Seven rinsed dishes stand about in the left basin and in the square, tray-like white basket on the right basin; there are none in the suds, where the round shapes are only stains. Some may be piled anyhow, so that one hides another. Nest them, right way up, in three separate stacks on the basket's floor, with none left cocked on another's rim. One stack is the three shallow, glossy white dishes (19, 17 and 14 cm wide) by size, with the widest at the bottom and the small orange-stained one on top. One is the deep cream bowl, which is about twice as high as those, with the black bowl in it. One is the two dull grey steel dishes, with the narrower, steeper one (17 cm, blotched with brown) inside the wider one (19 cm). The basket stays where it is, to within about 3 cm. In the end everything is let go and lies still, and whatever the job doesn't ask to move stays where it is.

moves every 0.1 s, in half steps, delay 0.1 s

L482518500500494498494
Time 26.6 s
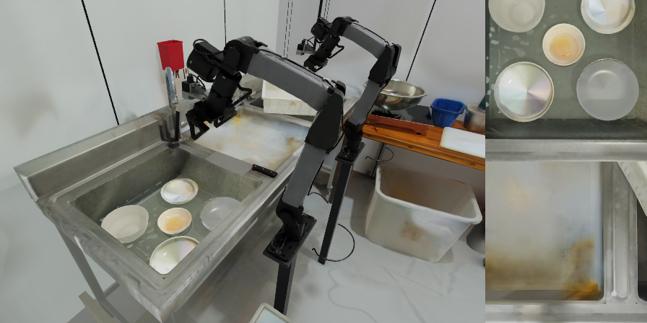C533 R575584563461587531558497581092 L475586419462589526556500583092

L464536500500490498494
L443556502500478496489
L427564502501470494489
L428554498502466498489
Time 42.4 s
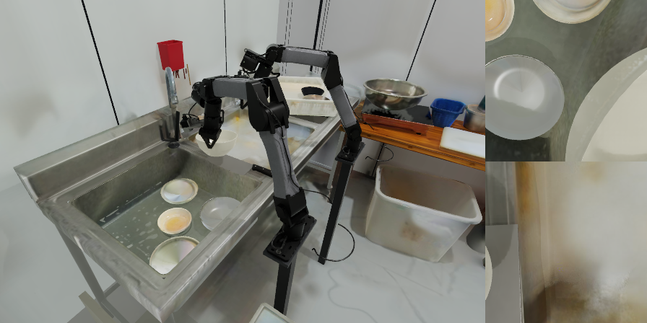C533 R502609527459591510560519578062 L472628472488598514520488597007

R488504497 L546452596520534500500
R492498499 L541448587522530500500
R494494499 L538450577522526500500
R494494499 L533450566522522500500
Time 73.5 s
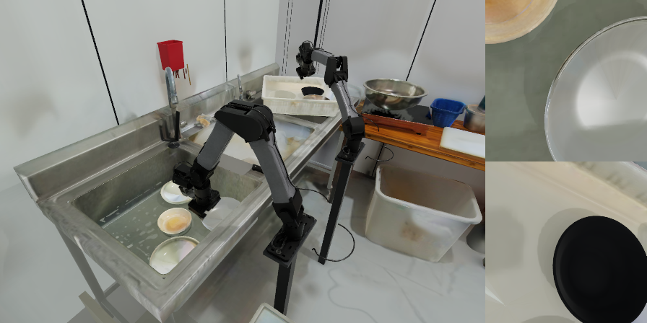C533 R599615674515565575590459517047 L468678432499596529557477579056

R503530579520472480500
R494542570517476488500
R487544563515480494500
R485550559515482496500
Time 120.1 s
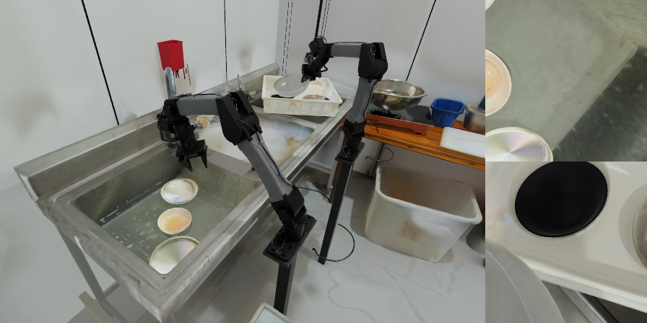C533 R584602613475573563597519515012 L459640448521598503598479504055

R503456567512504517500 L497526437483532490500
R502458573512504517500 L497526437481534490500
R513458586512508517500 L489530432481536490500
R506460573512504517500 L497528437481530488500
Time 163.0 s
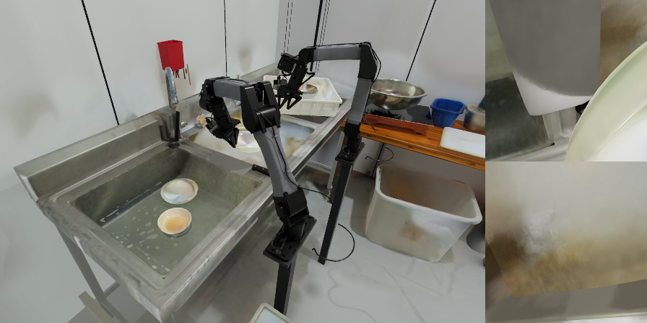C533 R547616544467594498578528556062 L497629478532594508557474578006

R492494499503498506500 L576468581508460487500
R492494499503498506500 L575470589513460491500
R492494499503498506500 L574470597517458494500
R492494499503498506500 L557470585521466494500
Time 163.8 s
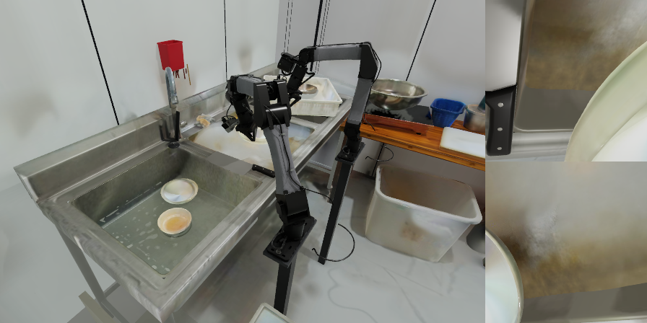C533 R546616544465594499577529557062 L517630494531594512530478593006

L546470572521480496500
L533474566520480498500
L529476568522482498500
L525476567522486500500
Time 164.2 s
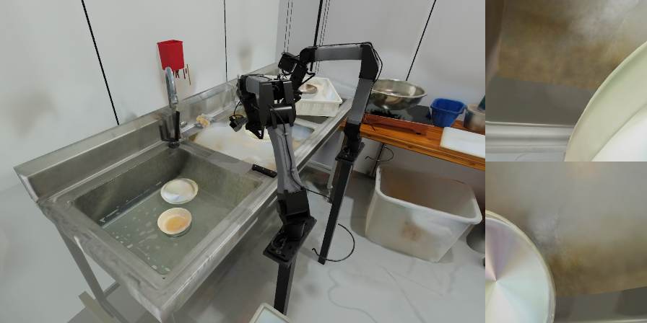C533 R546616544464593500577530557062 L523631499530594515521478595006

L527476563522490500500
L518474554520494500500
L510474551522494500500
L507474549522496502500
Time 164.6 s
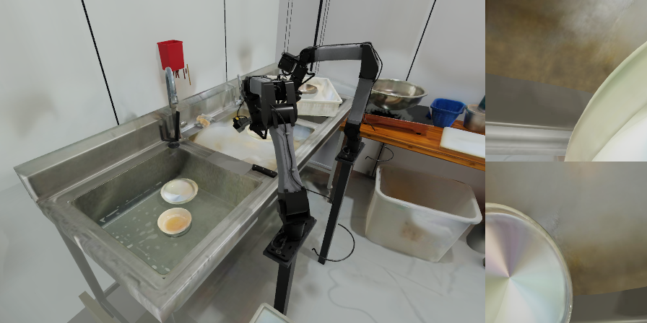C533 R546616544464593500577530557062 L526633501530594515518479596006

L508476551524498503500
L511482549524500503500
L513486548522500502500
L511484544520500500500
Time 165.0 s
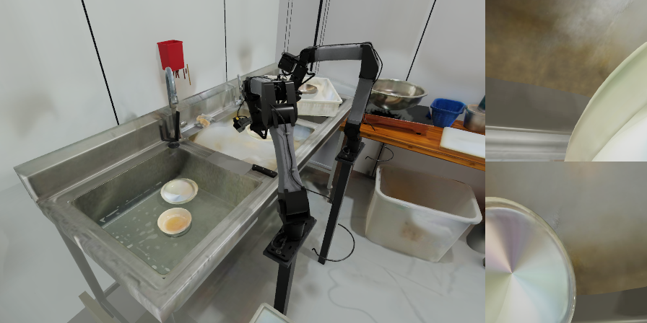C533 R546616544464593500577530557062 L527633503529594517517478596006

L509480541520500500500
L506476541520500500500
L506474539520500500500
L506474539520502500500
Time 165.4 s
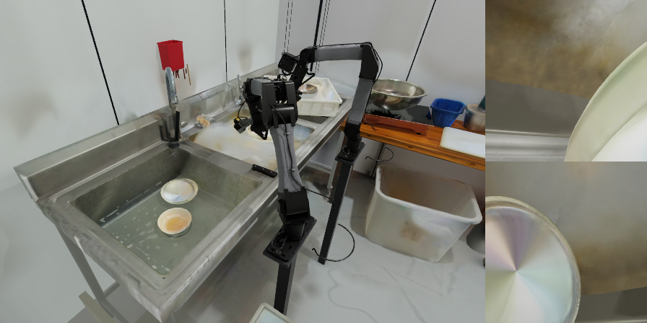C533 R546616544464593500577530557062 L527634503529594517516478596006

L506474537520502500500
L506474537520502500500
L506474537520502500500
L506474537520502500500
L506474537520502500500
L506474535518502500500
L507474529516502500500
L508476521512500499500
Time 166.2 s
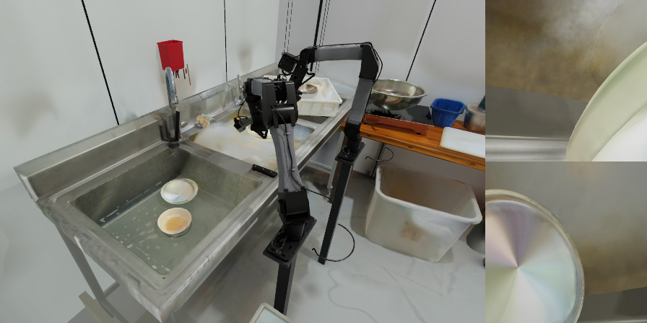C533 R546616544464593500577530557062 L527634506528594520517474595006

L506478519510500499500
L504478517510500499500
L504478515510500499500
L502478514510500499500
L502478514508500499500
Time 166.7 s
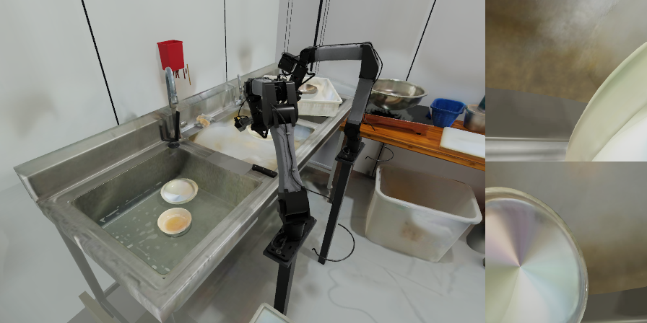C533 R546616544464593500577530557062 L527634506528594521517473595006

L503478512508500499500
L503478512508500499500
L505478513508500499500
L503478512508500499500
L503478512508500499500
L503478512508500499500
L503478512508500499500
L503478512508500499500
L503478510508500499500
R500518496498500500500 L503486508506500499500
R499536494496500500500 L502494502502500500500
R497556492494500499500 L502494502
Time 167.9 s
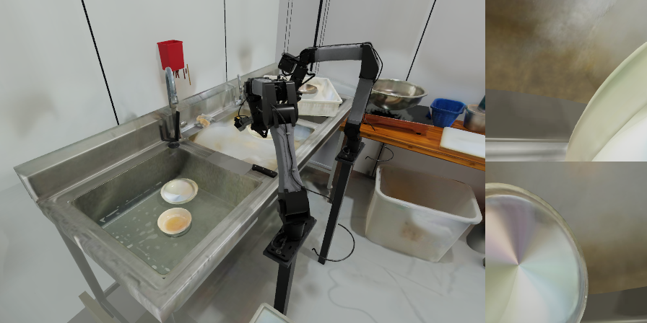C533 R547618543465594498577530557062 L527634507528593522517473595006

R491558495494500501500 L502494502
R484550498493502505500 L502494502
R480542502495502506500 L502494502
R479538504497502506500 L502494502
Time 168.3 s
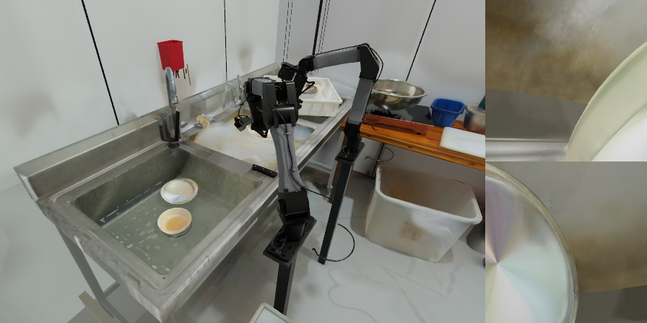C533 R547627541466594495576531556062 L527634507528593522517473595006

R481536506 L502494502
R485534504 L502494502
R485526504 L500494502
R487526505 L500494500
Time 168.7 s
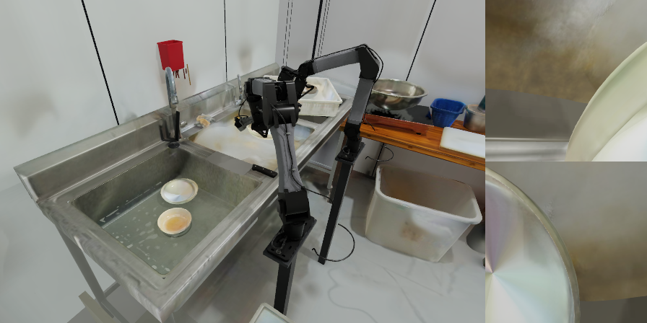C533 R546630541463593495576533557062 L528633507528593522517473595006

R487528505 L500496500
R490534503494504497500 L500496500
R492532503494504495500 L500496500
R492532503494504495500 L500496500
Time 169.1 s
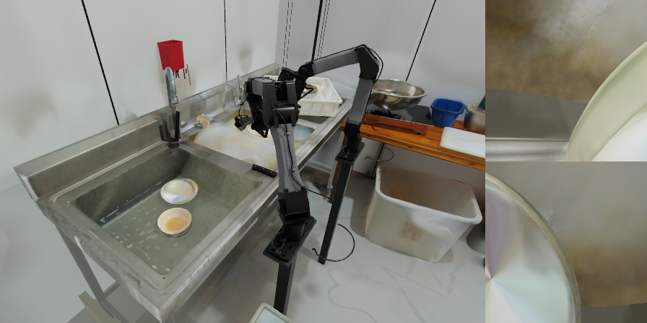C533 R545632541462593495575534557062 L528633507528593522517473595006

R494530503496504496500 L500496500
R494526501496504496494 L500496500
R496524502496504496494
R494522503496504496489
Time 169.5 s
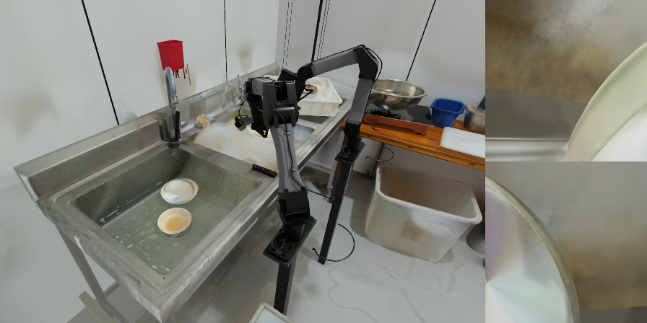C533 R545633541462592495575534557056 L528633507528593522517473595006

R496522504496504496489
R496520502496504496489
R498520502497504494489
R498520502495504493489
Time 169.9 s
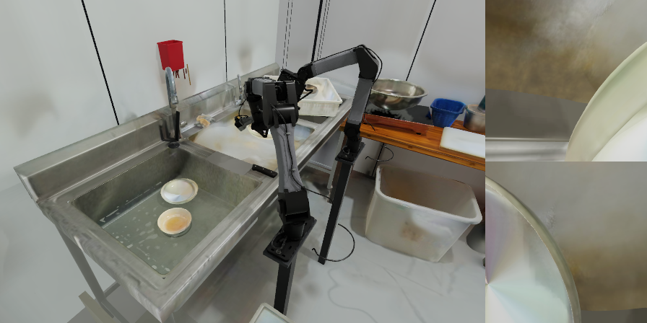C533 R545633541462592495575534557039 L528633507528593522517473595006

R498520502495504493489
R498520504497504494489
R498520502497504494489
R498520504497504494489
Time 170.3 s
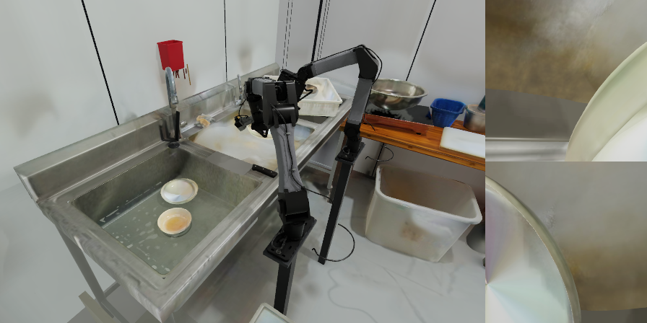C533 R545633541462592495575534557023 L528633507528593522517472595006

R498520504496504496489
R498520504496504496490
R498520504497504494492
R498518504497504494494
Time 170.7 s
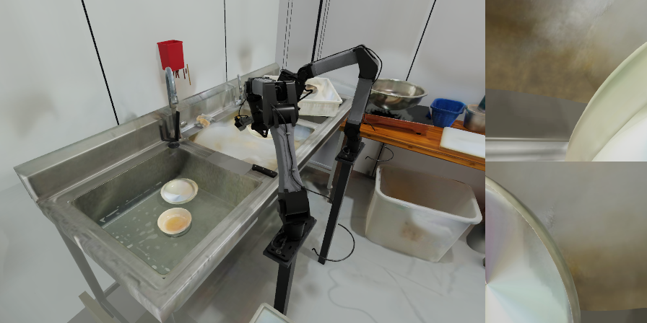C533 R545634541463593496575533557006 L528633507528593522517473595006

R496516502494504495495
R494516499494504497500
R494516499494504497500
R494516499494504497500
R494516499494504497504
R494516499494502497500
R494514499494502497500
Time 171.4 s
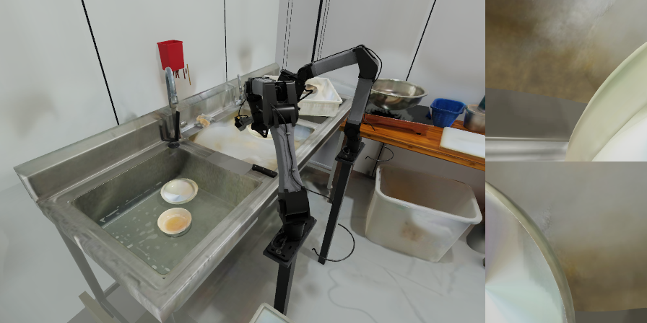C533 R545634541463593496575533557004 L527633507528594522516473595006

R496512500494502497500
R498510502496504496500 L502496504
R498510502496504496500 L502496504
R498510502496504496500 L502496504
R498510502496504496500 L502496504
R498510502496504496500 L502496504
R498510502496504496500 L500496504
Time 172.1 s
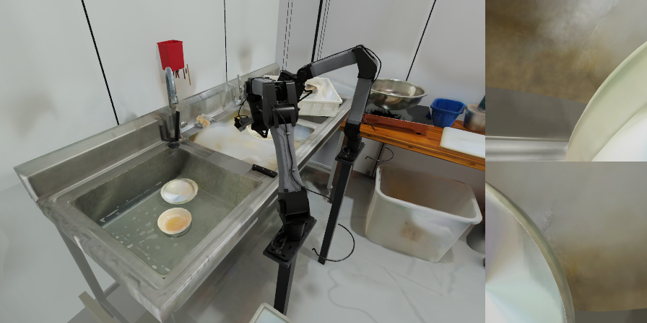C533 R545635541463593494575534557004 L527634506528594521516474595006

R500508504 L501496506
R501504506 L503496508504504498500
R503502506 L503496508506504499500
R503500508 L505496511506504499500
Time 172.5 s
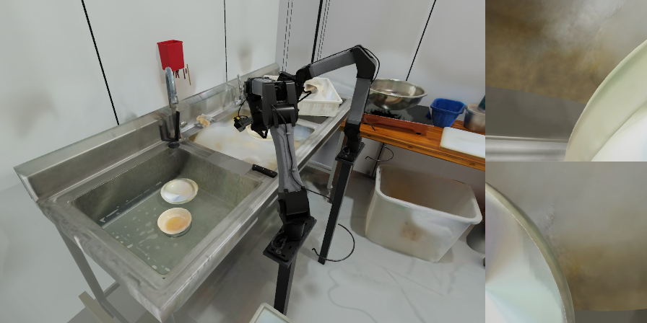C533 R544636540463593492575535557004 L527634506527594520516475596006

R503500508 L505494511506504499500
R503500508 L505494511506504499500
R503500508 L505494511506504499500
R503500508 L505494511506504499500
R503500508 L505496511506504499500
R505498507 L505494511506504499535
R506498505 L507496511506504499535
R502492504 L502502500500502500520
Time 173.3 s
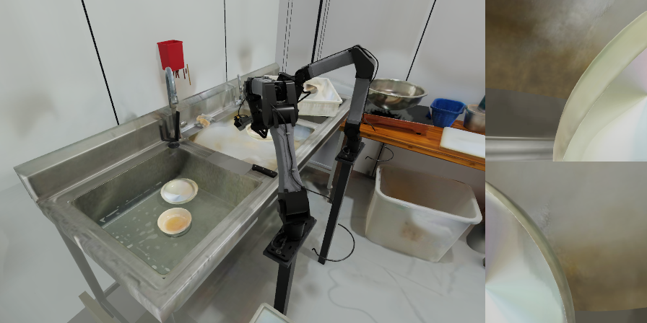C533 R545638541468595494579530554004 L528630510529592527518467593039

R492480499503496510500 L496520479490498501500
R488476499503494512500 L491532473484496502500
R488476497503494512500 L489534469481496504500
R488476497501494512500 L482512460479496504500
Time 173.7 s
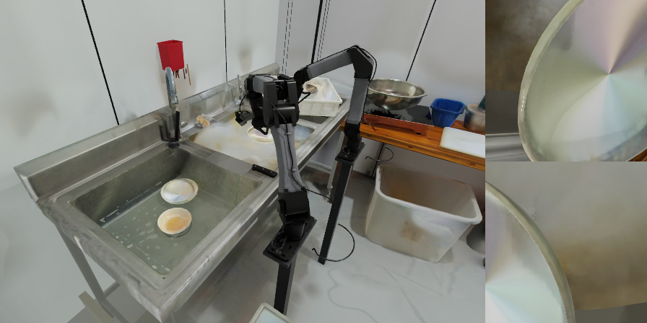C533 R546639542469595494580529553004 L529628511531590530518463591040

R488474497500494514500 L475488453479494504500
R488474497500492514500 L456472443479494504500
R489474495500492514500 L442470427475494503500
R487476494501492512500 L435486418470492501500
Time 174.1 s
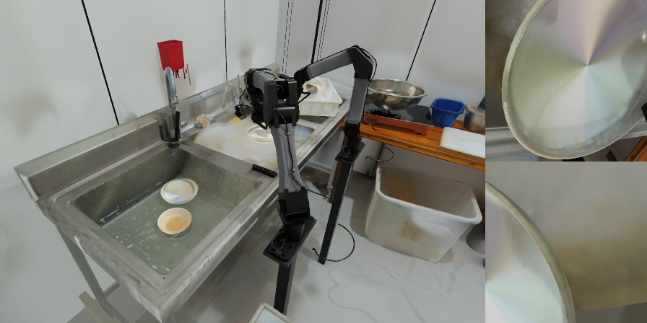C533 R546639542470595494580529553004 L527619512530589535520458589040

R487476492501492512500 L421514413468492500500
R487474494500492514500 L417540410466494498500
R488474497500492514500 L413556410466496498500
R488476497501492512500 L432556422468496498500
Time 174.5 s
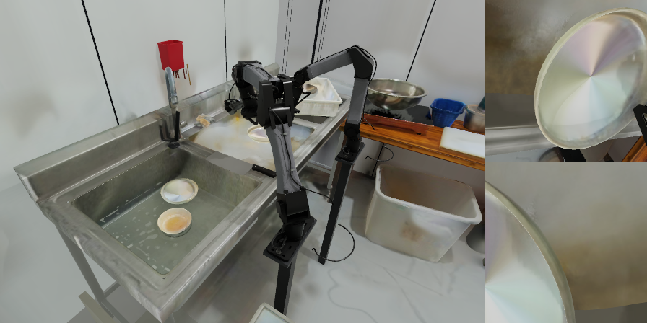C533 R546639542470595494580529553004 L514615507528589535519459589040

R497468506500492514500 L436562424468496498500
R508462517500492514500 L436568424468494496500
R517456526500492514500 L424576421468492496500
R512454519502490514500 L436576424466490494500
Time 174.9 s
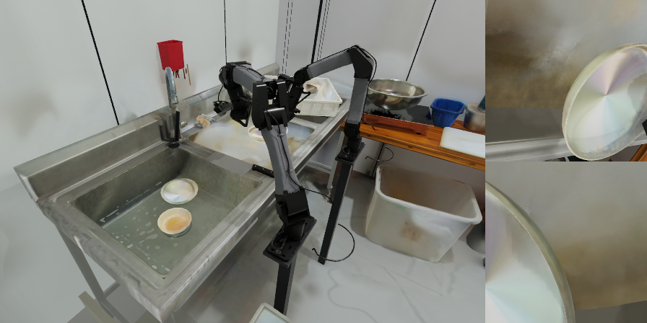C533 R549639545471596495582527550004 L503615503525589537519458589040

R517442524502486516500 L438582425468482496513
R526428535502484518500 L441588429470476499513
R537416550504484521500 L432590428472468501506
R522422535506484523500 L438566441475472503500
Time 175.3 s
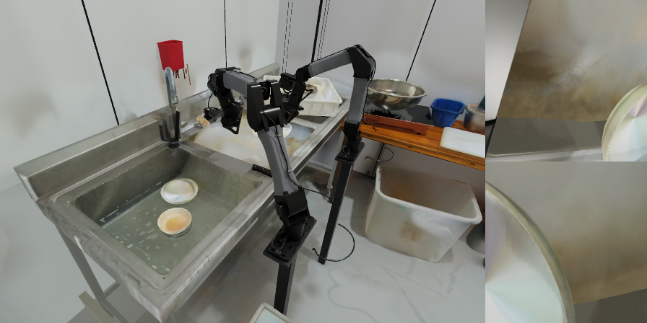C533 R555638553474596495584526548004 L495622497525590535513462591052

R523422525504480523500 L434556446479468508500
R528420523502478522500 L436558445479464508500
R534414534502478522500 L432568438475458507500
R529422529504482523500 L440566441475462505500
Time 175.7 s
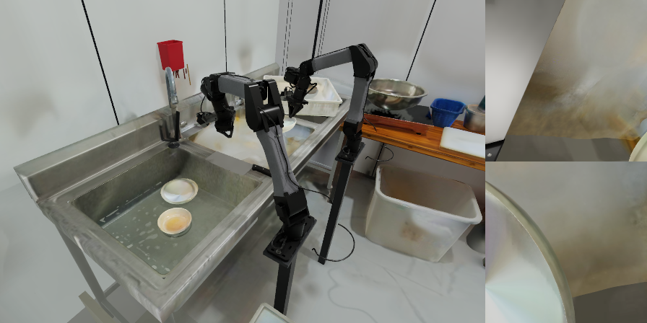C533 R562632561473596495583526548004 L487623496518590539505459591052

R529426525504484521500 L438568443475460507500
R532428522502486518500 L438570441475458507500
R539424530502488518500 L435572436475454507500
R529432525504490519500 L442566439475460505500
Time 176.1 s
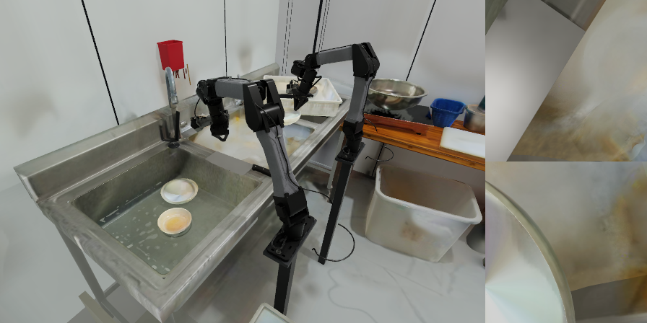C533 R569626569471596497584527547004 L480627494509591541495459591052

R529438525504496517500 L441568437475458505500
R532444524501504512500 L439570437475454507500
R538438534503512512500 L435576432473450507500
R543436547505520511500 L427580430473446509500
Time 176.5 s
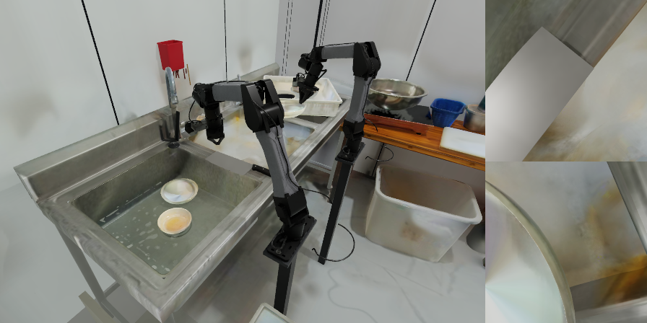C533 R576620577471596502588526540004 L473630493501591542484459590052

R545438547507524509500 L421582429473444509500
R536446534505520507500 L432582428473448509500
R540448535504526504500 L428588428473444509500
R544448541504532502500 L426600423471440509500
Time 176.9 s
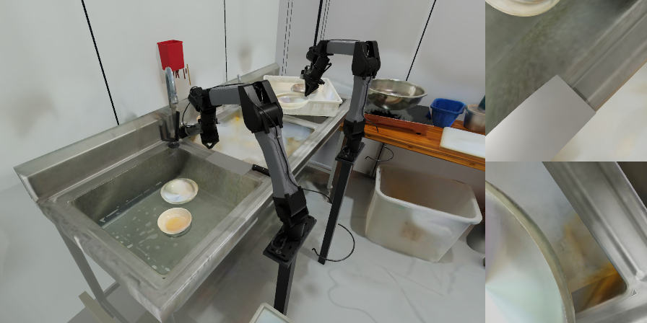C533 R584614586472596508593525527004 L464633491488591540471458586052

R534452534506526503500 L436596426471446505500
R538450536508530501500 L432612422469444505500
R542448539506534501500 L431632418467440504500
R531454530506524503500 L446632422466450500500
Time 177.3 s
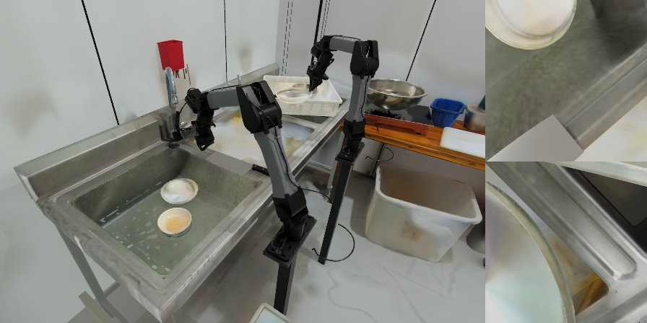C533 R591610593477596513597522510004 L454634489475589538458454578052

R518464516506514503500 L466626424466460494500
R508472501506506505500 L478610427468468494500
R515464514506512503500 L466622424468462496500
R511464513508508505500 L470622424466464496500
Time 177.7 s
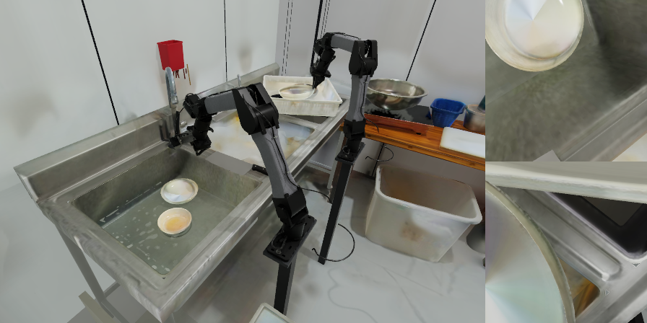C533 R594609596481597515598520500004 L450639489470589535452454575052

R509464513509506505500 L476620423467468492500
R518462518510512503500 L471632418466462494500
R514462516509508505500 L477622421466466494500
R511464513509506505500 L483618422467468492500
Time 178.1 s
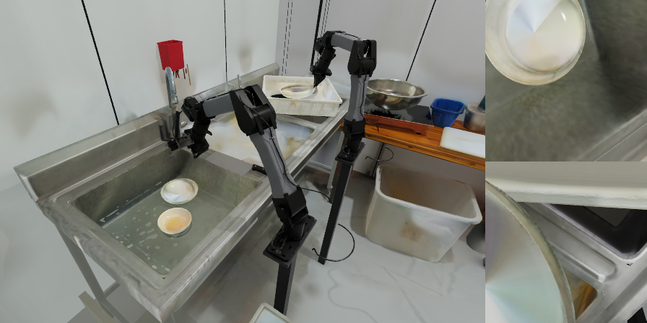C533 R597607600483597517598519493004 L446643488466588532447454571052

R517466514510510503500 L479626417465466492500
R509468509508506503500 L483616420466468494500
R521462525510514503500 L477640417466470494500
R518464520510510503500 L483628420469474492500
